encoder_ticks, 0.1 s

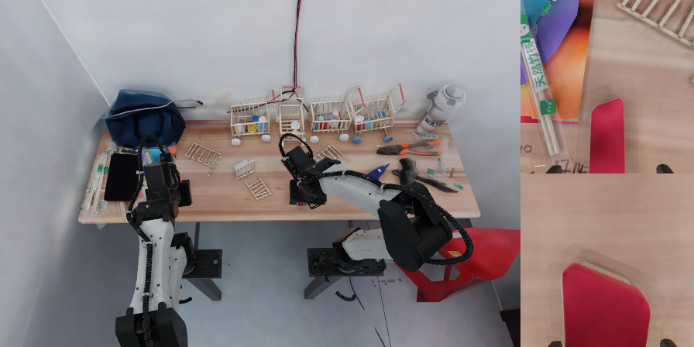R joints 35 73 36 -42 8 36, 191 -125 29, 23 -2 -97, -3 -100 1, 54. L joints 8 33 22 -41 1 2, 198 257 81, 61 8 -79, 12 -99 -1, 53. Camera -193 18 894, 48 -1 -88, -1 -100 0
2446,2882,2453,1568,2142,2458,54,2144,2426,2299,1586,2056,2066,53

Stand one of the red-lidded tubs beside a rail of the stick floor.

2441,2889,2473,1566,2146,2461,52,2144,2426,2299,1586,2056,2066,53
